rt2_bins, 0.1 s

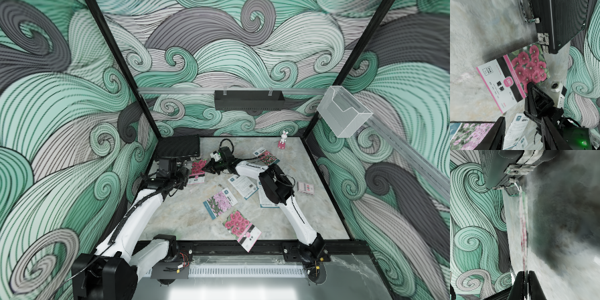R 405 188 65, 3 91 -42, -2 -42 -91, 3. L 311 257 165, 63 -17 -76, 73 -19 65, 38. Camera -54 60 795, 64 0 -77, 0 -100 0

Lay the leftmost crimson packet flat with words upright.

0 128 128 128 129 128 127 255 128 128 129 128 128 128 148
